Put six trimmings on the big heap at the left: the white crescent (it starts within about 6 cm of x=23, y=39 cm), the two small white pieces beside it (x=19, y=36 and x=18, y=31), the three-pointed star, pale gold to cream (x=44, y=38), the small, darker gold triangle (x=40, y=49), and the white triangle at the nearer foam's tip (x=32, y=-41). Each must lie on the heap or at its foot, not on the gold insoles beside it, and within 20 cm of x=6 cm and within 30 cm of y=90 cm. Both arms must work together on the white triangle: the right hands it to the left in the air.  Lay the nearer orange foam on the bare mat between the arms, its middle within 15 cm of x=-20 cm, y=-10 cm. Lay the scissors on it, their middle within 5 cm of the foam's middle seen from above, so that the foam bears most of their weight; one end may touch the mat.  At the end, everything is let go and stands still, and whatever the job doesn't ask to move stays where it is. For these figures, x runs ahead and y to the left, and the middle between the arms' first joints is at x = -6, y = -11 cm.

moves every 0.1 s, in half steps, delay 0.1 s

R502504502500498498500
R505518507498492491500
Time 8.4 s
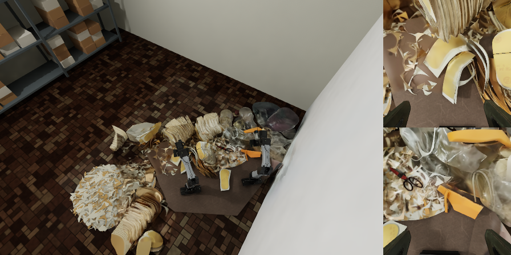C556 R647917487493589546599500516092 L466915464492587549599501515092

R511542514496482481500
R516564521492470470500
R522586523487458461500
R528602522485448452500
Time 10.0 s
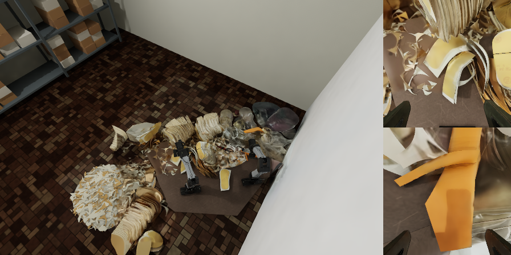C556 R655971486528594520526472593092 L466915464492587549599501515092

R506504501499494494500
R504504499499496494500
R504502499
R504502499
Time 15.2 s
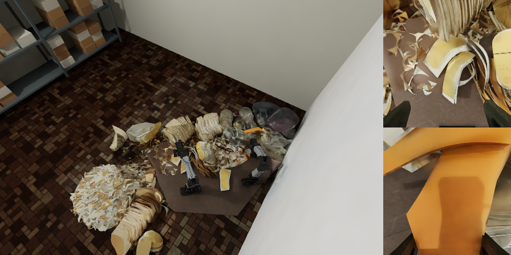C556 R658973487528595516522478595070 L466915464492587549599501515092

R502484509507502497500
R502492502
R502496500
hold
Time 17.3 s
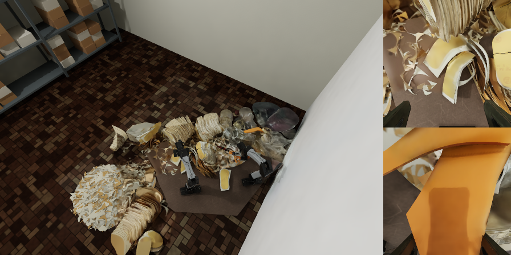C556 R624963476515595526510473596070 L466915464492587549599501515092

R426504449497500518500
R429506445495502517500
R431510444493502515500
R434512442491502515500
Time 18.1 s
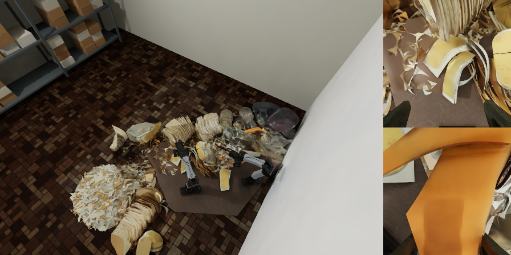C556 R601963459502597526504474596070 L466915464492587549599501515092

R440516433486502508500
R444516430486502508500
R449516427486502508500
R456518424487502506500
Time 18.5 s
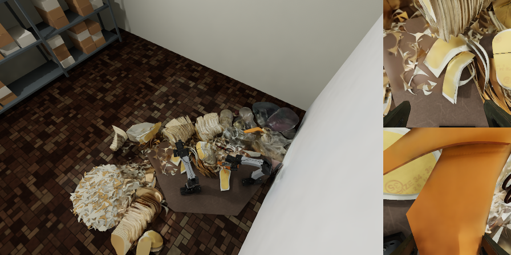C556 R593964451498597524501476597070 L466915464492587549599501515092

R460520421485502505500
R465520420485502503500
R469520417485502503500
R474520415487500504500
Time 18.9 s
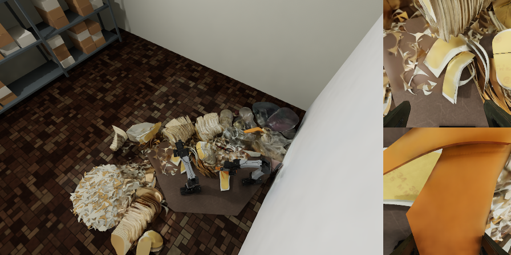C556 R586966437495598519498481598070 L466915464492587549599501515092

R478520414487502504500
R484524413485502501500
R493526413486502499500
R497528412486502497500
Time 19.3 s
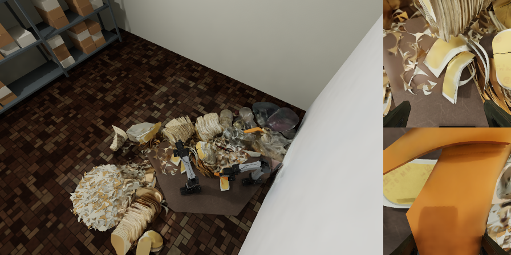C556 R583967423492598516494484598070 L466915464492587549599501515092

R501528411487502495500
R503532413487502493500
R503530413487502493500
R501528413487502493500
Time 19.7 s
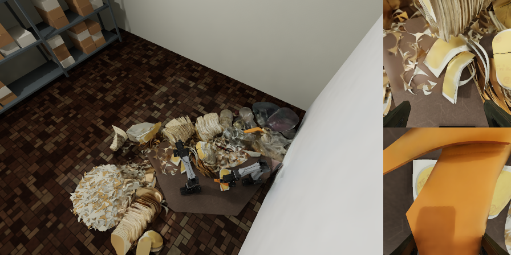C556 R582970409491599512490487599070 L466915464492587549599501515092

R499524412489502494500
R497522410489502496500
R497522410489502494500
R501526413489502494500
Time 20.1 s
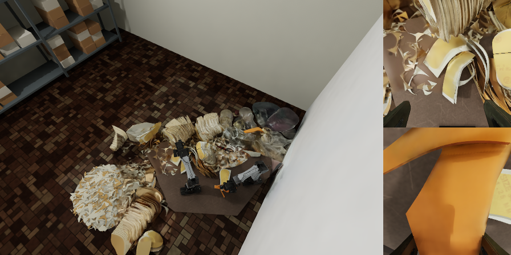C556 R582972397492599509487490599070 L466915464492587549599501515092

R500532414489502492500
R503546423492502490500
R505554434492502490500
R507546454494502491500
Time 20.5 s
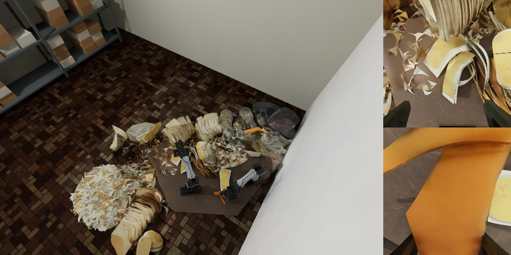C556 R581976384493600506484493599070 L466915464492587549599501515092

R511544465496500491500
R510544471496500491500
R511546474496500491500
R514544480498500491500
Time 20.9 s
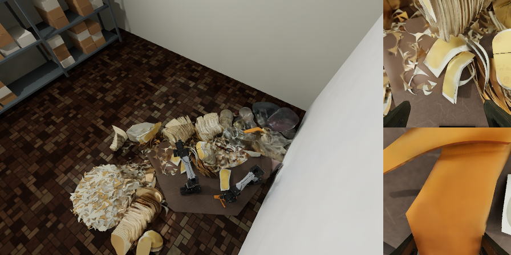C556 R581982377494600503484496599070 L466915464492587549599501515092

R517540485498500489500
R520540494500500490500
R518542500500500490500
R518542503500500490500
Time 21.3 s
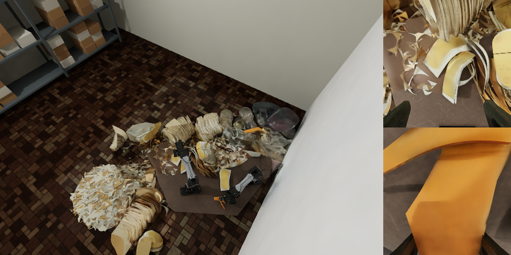C556 R580985374494600502483497599070 L466915464492587549599501515092

R523540507502500488500
R525540509502500488500
R523540509502500488500
R523538509502500488500
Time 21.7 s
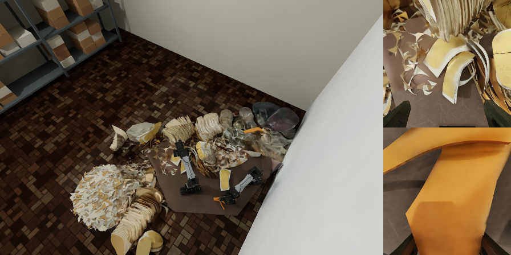C556 R580987373493600502483497599070 L466915464492587549599501515092

R523534507502500488500
R523530507500500490500
R523528507500500490500
R523528509500500490500
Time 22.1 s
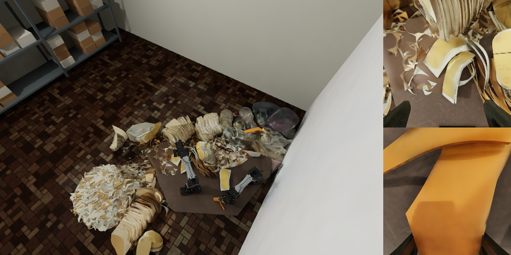C556 R580988373494600502483497599070 L466915464492587549599501515092

R523526509502500490500
R519522506502500490500
R510512502
R504506501
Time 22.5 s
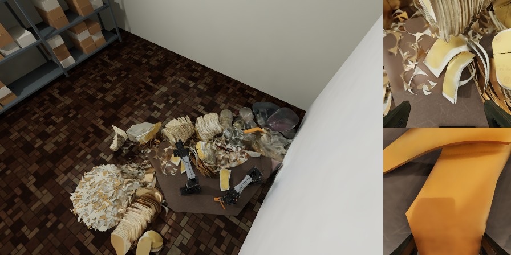C556 R582991374498600503483497599070 L466915464492587549599501515092

hold
hold
R502502500500500500518
R502502502500500500518
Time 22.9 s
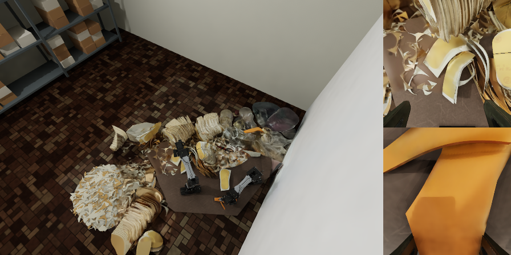C556 R583991374498600502483497599073 L466915464492587549599501515092

R500500502500500500511
hold
hold
hold
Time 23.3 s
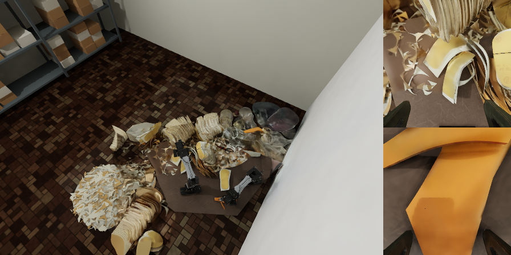C556 R583991374499600502483497599087 L466915464492587549599501515092

R496472509500504502500
R497444518500506502500
R493432535499510504495
R477424544494512511495
R473434556491512513491
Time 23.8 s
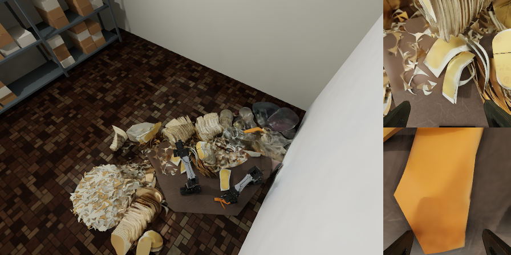C556 R586987379503600505487495599085 L466915464492587549599501515092

R479448567494510509491
R489460575497508507491
R501468580499506504491
R504470582499504504491
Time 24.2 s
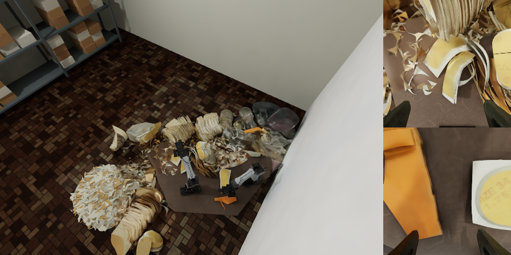C556 R583980391500600502496498600071 L466915464492587549599501515092

R502468582499504504491
R502468582499504504491
R505470580499504504491
R505472580500502502491
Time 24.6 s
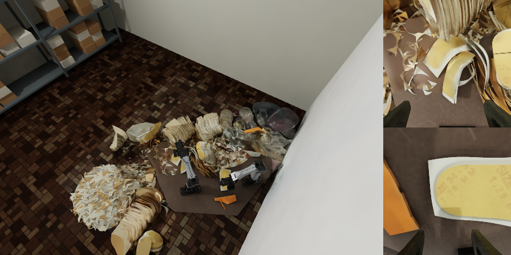C556 R583977404500600502504498600058 L466915464492587549599501515092

R507474581500502502491
R504474582501502504492
R504472582501502506495
R504474582501502506500
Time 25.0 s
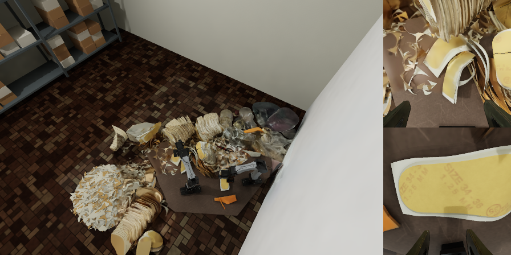C556 R584975418501600501511499599045 L466915464492587549599501515092

R504476582501502506500
R504478582503502507500
R504478582503502507500
R504480584503502507500
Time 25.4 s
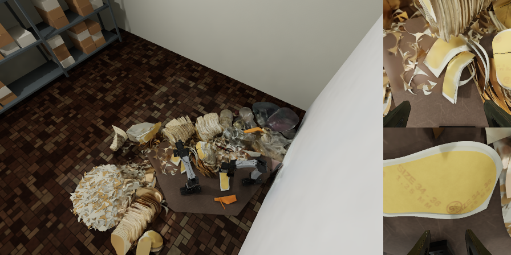C556 R586974432501600501518499598045 L466915464492587549599501515092

R502482586503500507500
R504486586503500505500
R506490585504500503500
R504490586504502503500
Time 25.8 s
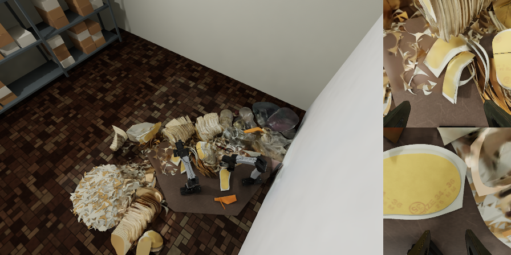C556 R589974445501600500524500597045 L466915464492587549599501515092

R501490590503502505500
R496492593505504505500
R492492592505504505500
R486492593505504505500
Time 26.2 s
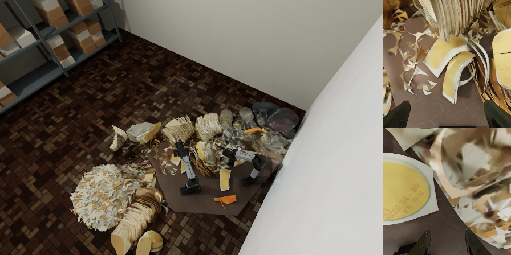C556 R591975459501600499529501596045 L466915464492587549599501515092

R484492595505504505500
R482492594505504505500
R480494594506506503500
R476494591506506503500
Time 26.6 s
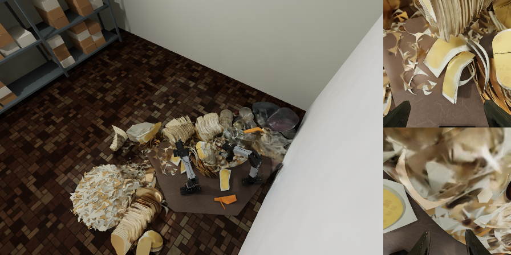C556 R590976473500600499534501594045 L466915464492587549599501515092

R478496591506506503500
R480494590504508503500
R482494590504508501500
R480496590504510501500
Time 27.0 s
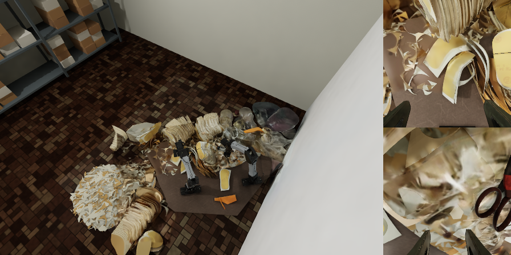C556 R586978487499600500540500592045 L466915464492587549599501515092

R480496590504510501500
R488494561504506501500
R491494557504506501500
R491492555502506500500
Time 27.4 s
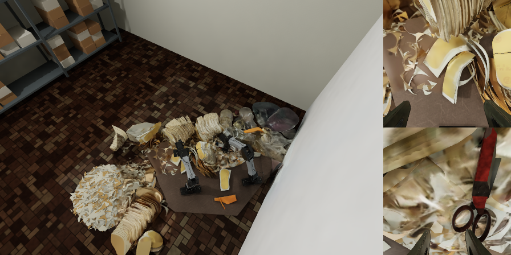C556 R583979498499600500544500590045 L466915464492587549599501515092

R488492561504506501500
R496494542
R497492536504504501500
R497490534
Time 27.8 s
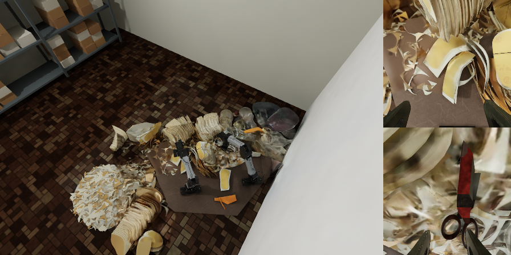C556 R582980505499600500546500589045 L466915464492587549599501515092

R497492536502504500500
R498494532
R498494530502504500500
R499494528
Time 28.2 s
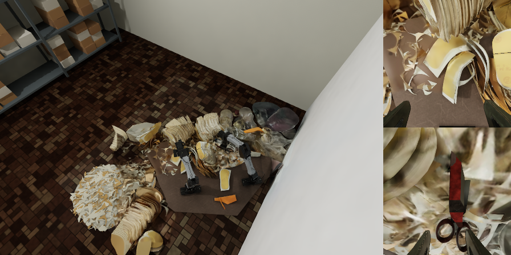C556 R581980509499600500548500588045 L466915464492587549599501515092

R499492528
R499492526502504500500
R500494520
R501492515
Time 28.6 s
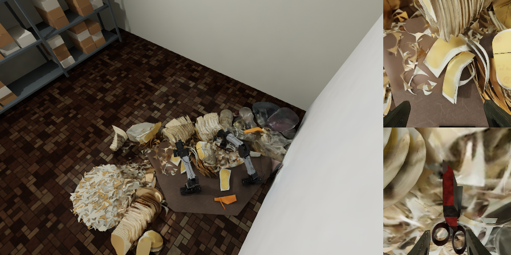C556 R580980512499600500548500588045 L466915464492587549599501515092

R502492511
R502490511
R502492511
R502492511
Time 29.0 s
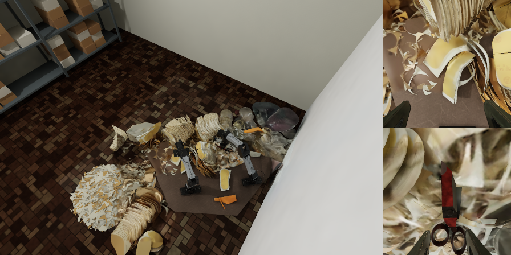C556 R580980512499600500548500587045 L466915464492587549599501515092

R502494509
R503498505
hold
hold
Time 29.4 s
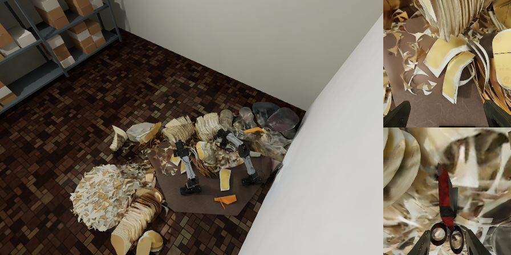C556 R580979513499600501549500587045 L466915464492587549599501515092

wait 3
R500512500
R500526500500502500500
R500540498
R503552493
R507544487494502497500
R507536487494502497500
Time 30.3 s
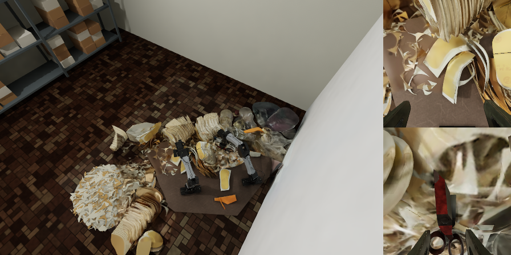C556 R580983515498600502550499587045 L466915464492587549599501515092

R506530491
R506528491
R506526489
R506524489
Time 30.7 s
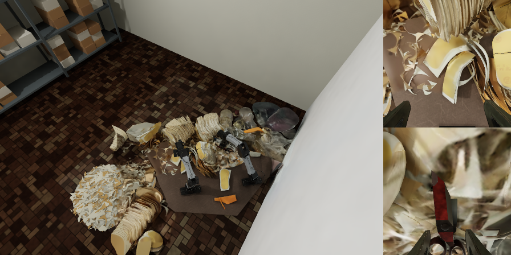C556 R580985514498600502551499586045 L466915464492587549599501515092

R506522491
R506526489
R506530489
R506534489
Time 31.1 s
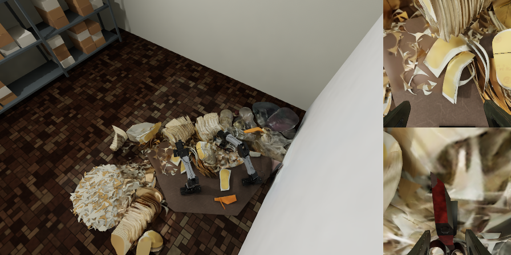C556 R580987515498600502551499586045 L466915464492587549599501515092

R506530489
R507530487
R506530489
R506528489
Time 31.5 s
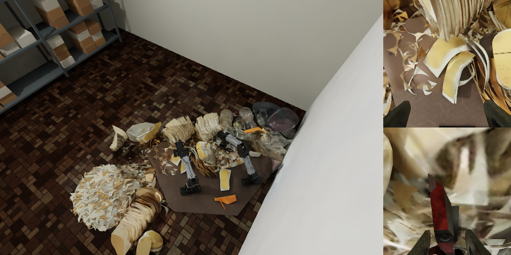C556 R580989514498600502551499586045 L466915464492587549599501515092

R506524489
R509520487
R506518489
R506516489
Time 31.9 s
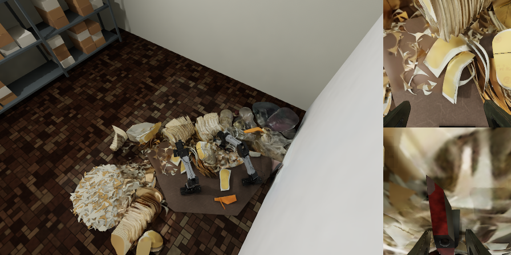C556 R580991514498600502551499586045 L466915464492587549599501515092

R506516489
R506514489
R506516489
R506516489
R506516489496500497473
R506516489496500497473
R505514487496498497486
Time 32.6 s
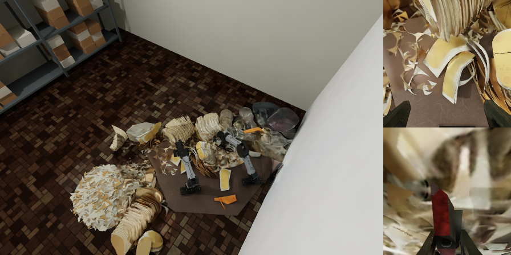C556 R580991515498600503551499586030 L466915464492587549599501515092

R507514487496498497489
R507514487496498497489
R505514487496498497489
R507504485
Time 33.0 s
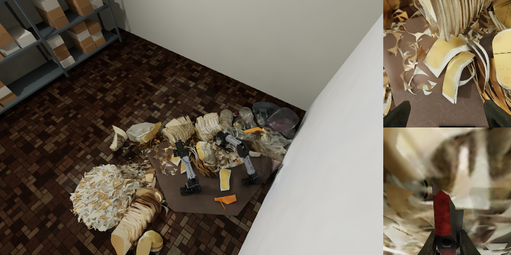C556 R580991515498600503551498586029 L466915464492587549599501515092

R509492483
R516480481
R523466476
R530446473
R533428476
R523430488
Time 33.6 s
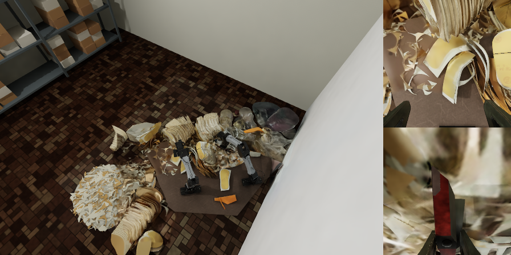C556 R583990511501600499552501586029 L466915464492587549599501515092

R508436502509498506490
R497440507511496508490
R495442505511496506490
R495442507511496506490
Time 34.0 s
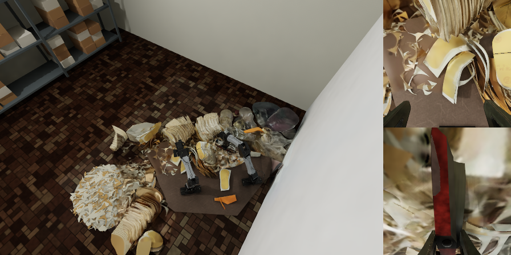C556 R586989510502600496552502585029 L466915464492587549599501515092

R495442507511496508490
R494448509511496508490
R495460507509498506490
R497480504
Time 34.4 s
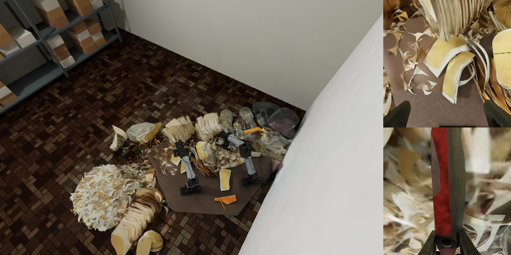C556 R585983510500600500551500586029 L466915464492587549599501515092

hold
hold
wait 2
R503500472500496500490
R509496445500492500490
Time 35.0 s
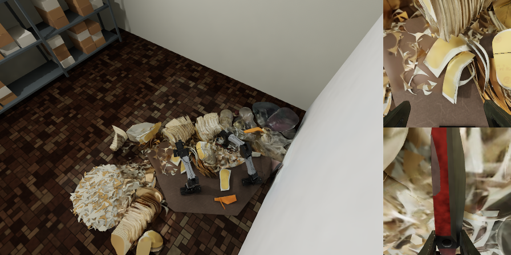C556 R585981511499600501551499586029 L466915464492587549599501515092

R513490421500488500490
R508482418502486502490
R500482416504484503490
R502488415502484500490
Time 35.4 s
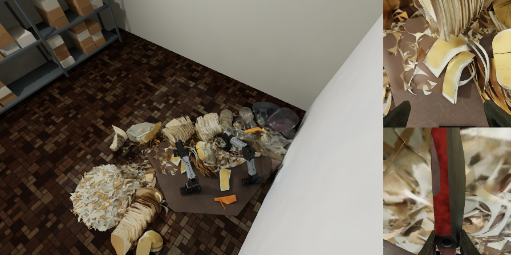C556 R589980499500600500548500588029 L466915464492587549599501515092

R501492411500484500490
R503494413500484502490
R504494415500486502490
R506494416500486502490
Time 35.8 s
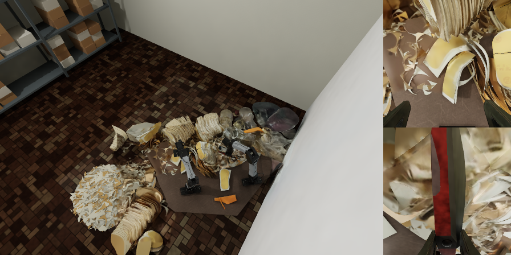C556 R591977484500600501540499592029 L466915464492587549599501515092

R505496413500486502490
R501498413500488502490
R496500414500490500490
R495502413498490500490
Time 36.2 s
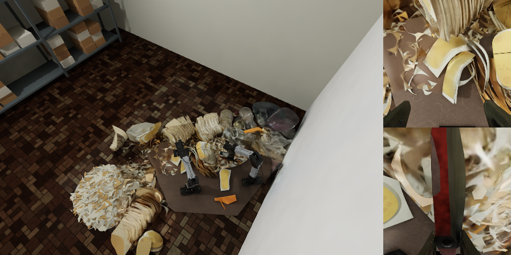C556 R592975472499600501532499595029 L466915464492587549599501515092

R493504413498492500490
R493504413498494500490
R489506412498494500490
R489506412496494497490
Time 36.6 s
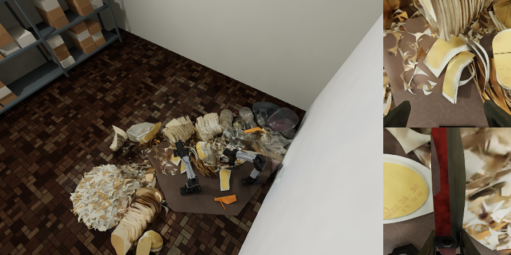C556 R590973458498600502524498597029 L466915464492587549599501515092

R485508411496496497490
R482508413496496497490
R482510413497498495490
R482510413497498495490
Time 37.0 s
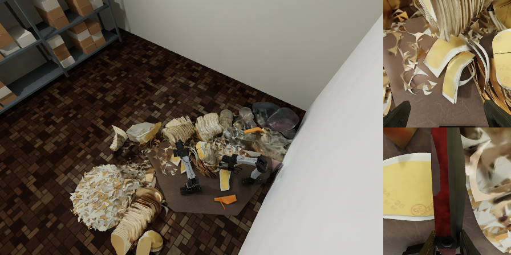C556 R586972445496600503516498599029 L466915464492587549599501515092

R482510415497498495490
R484510415497498495490
R484510415497498495490
R482510415499498496490
